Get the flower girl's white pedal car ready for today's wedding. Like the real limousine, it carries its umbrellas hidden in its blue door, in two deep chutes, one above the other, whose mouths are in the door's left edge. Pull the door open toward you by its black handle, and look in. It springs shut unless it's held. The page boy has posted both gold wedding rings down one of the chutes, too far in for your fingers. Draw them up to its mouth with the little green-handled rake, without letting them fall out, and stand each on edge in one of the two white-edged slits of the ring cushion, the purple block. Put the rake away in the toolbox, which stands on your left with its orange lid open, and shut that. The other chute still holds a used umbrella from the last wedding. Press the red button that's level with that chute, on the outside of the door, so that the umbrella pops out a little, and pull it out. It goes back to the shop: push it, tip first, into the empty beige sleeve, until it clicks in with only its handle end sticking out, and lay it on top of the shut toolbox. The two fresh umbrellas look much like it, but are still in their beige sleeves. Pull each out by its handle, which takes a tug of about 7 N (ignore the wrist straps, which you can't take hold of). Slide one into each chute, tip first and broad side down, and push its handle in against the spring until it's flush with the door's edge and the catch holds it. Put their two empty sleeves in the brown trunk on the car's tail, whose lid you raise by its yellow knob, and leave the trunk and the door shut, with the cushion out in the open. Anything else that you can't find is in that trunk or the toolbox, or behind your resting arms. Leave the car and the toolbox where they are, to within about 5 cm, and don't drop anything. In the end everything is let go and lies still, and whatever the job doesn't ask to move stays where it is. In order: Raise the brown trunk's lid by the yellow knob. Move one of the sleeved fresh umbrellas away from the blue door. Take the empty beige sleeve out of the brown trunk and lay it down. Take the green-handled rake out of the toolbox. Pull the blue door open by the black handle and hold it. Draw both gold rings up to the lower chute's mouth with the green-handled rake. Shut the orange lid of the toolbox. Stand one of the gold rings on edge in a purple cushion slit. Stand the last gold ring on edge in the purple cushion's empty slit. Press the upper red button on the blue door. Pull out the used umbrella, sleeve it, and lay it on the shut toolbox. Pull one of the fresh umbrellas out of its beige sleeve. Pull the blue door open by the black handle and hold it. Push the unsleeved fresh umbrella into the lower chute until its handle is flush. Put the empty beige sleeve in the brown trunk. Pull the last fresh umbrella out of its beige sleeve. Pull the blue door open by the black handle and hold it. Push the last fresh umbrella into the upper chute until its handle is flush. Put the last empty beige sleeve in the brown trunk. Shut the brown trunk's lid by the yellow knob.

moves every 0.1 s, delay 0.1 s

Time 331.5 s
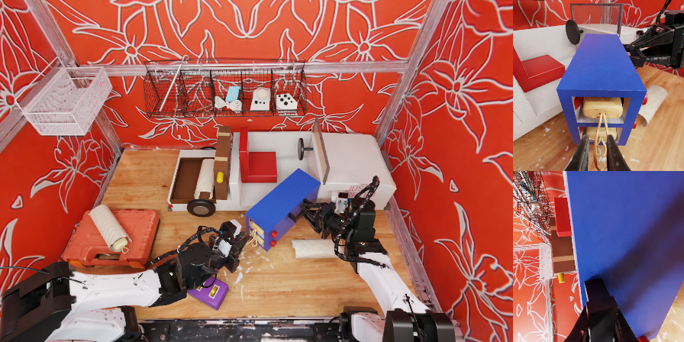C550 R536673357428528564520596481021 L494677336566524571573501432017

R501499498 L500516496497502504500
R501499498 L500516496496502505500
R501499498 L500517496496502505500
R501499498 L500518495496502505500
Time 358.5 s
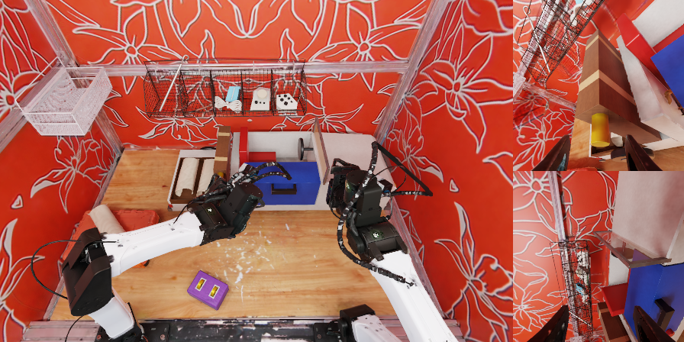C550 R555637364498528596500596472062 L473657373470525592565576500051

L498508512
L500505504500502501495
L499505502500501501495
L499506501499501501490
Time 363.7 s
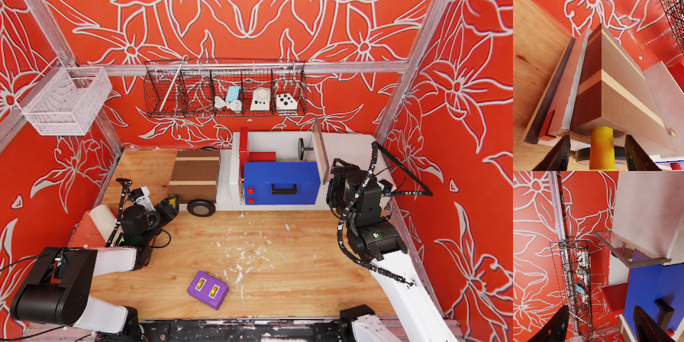C550 R555637364498528596500596472062 L430689376525530592571430504050

L500493500503501503500
L498491491503501502500
L497490484503502502500
L496489478503502501500
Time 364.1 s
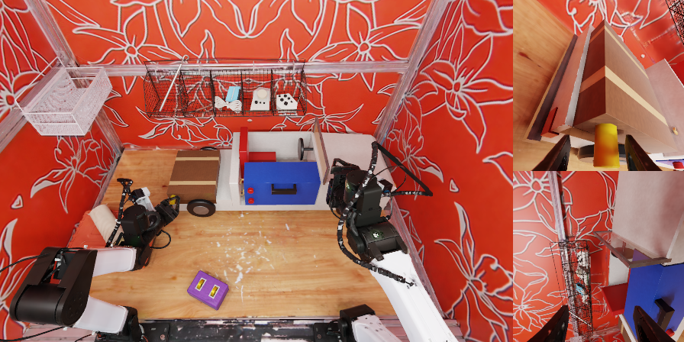C550 R555637364498528596500596472062 L429690375525531592572430504050

L497493478502502501500
L496496481
L497498484
L496497486500501501500
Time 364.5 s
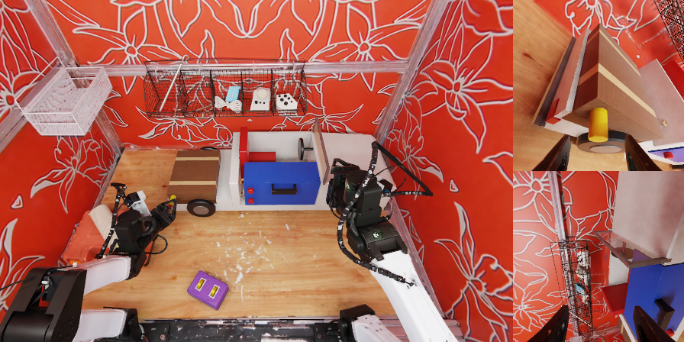C550 R555637364498528596500596472062 L428687370525530592571430503050

L497496487
L496496487500500501500
L496498487
L497500489
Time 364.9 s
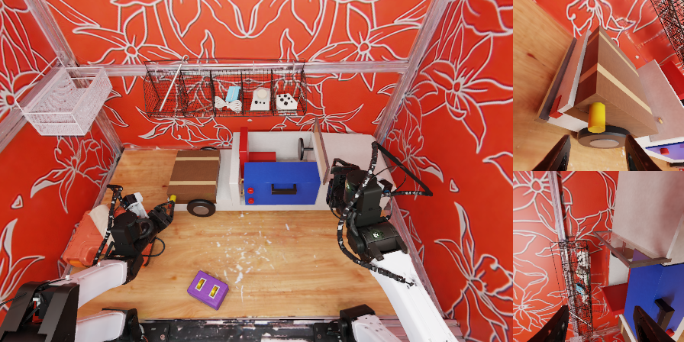C550 R555637364498528596500596472062 L428685367525530592571430503050

L497501492
L498502494
L498500495
L499499495
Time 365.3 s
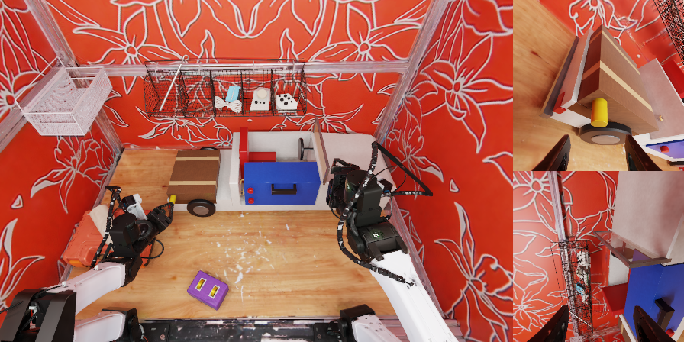C550 R555637364498528596500596472062 L427686366524531592571430505050

L499498496
L499498496
L499498496
L499498496
L499498496
L499497496
L499498496
L500497497
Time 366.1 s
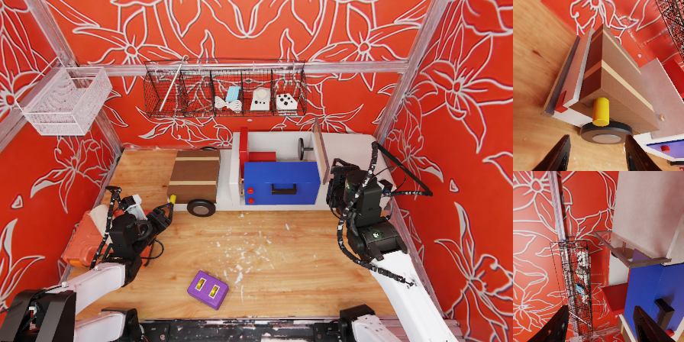C550 R555637364498528596500596472062 L427686366524531592571430505050

L500497497
L500497497
L500497497
L500497497
L500498497
L500498497
L500498497
L500497498
L500497498
L500497498
L500497499
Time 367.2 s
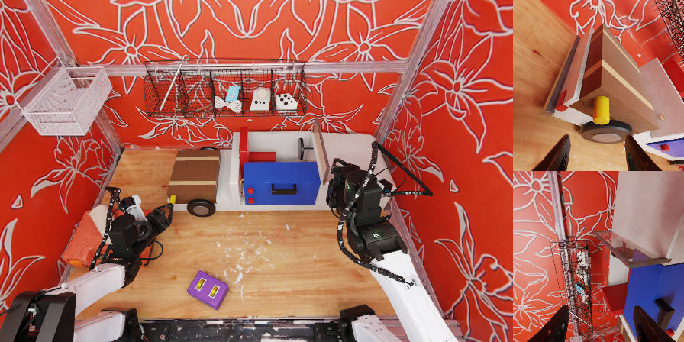C550 R555637364498528596500596472062 L427686365524531592571430505050

L500497499
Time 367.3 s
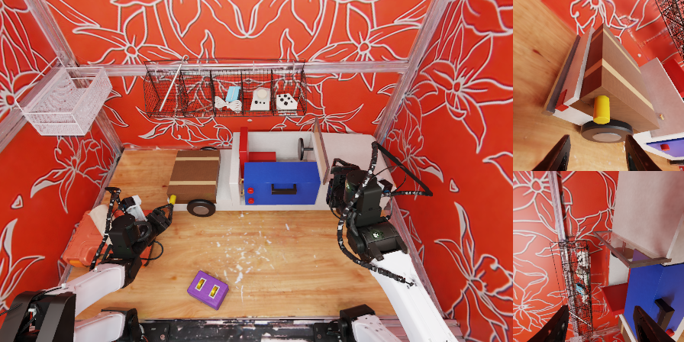C550 R555637364498528596500596472062 L427686365525531592571430505050

done
